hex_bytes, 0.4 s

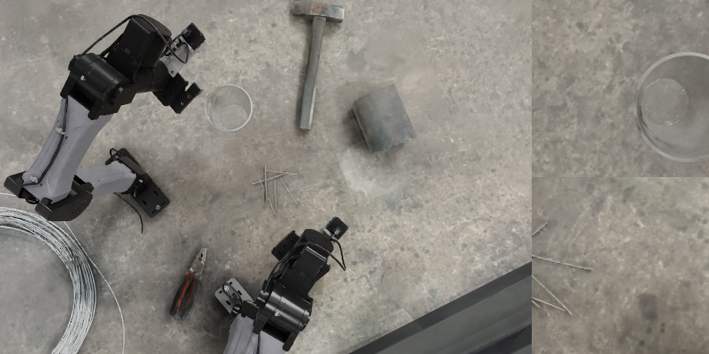R 90 875 -96, 29 91 31, 72 1 -70, 16. L -170 822 250, 34 89 30, 65 0 -76, 92. Camera 1134, 0 100 5, 100 0 0

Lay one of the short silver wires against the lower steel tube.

7285F78C77FB7E97CAD2E800800800800800800000
